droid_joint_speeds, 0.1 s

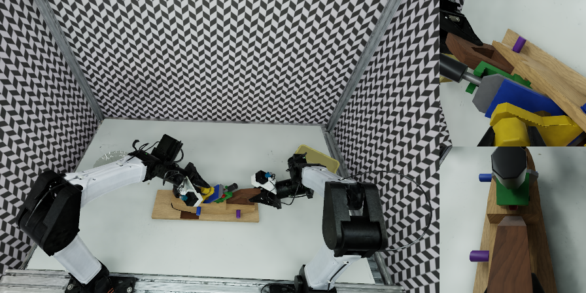R joints 0 98 55 -45 -61 -88, 280 -156 97, 0 86 -50, 100 -1 -1, 22. L joints -30 97 66 -28 42 111, 285 10 131, -2 -77 -63, -47 57 -68, 27. Camera -110 -51 817, 65 2 -76, 4 -100 1

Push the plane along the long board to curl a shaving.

[0.00, 0.00, 0.00, 0.00, 0.00, 0.00, 1.00, 0.00, -0.01, -0.02, 0.14, 0.00, 0.03, 0.59]
